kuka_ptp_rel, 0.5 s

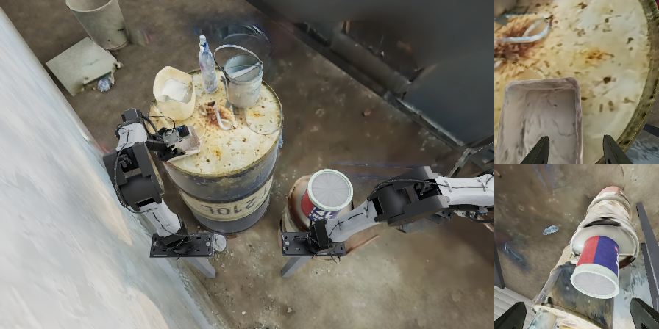R joints -83 111 97 -81 -24 27, 112 -554 1010, 39 14 -91, -87 39 -31, 92. L joints 22 98 64 -48 38 93, 335 243 964, 33 -54 -78, -93 -34 -16, 50. Camera -195 -5 1842, 46 0 -89, -1 -100 -1

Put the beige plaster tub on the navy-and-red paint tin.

L: PTP_REL {A1 -1.02, A2 1.33, A3 -2.13, A4 4.55, A5 -0.11, A6 -1.31}
L: GRIP(49.8)
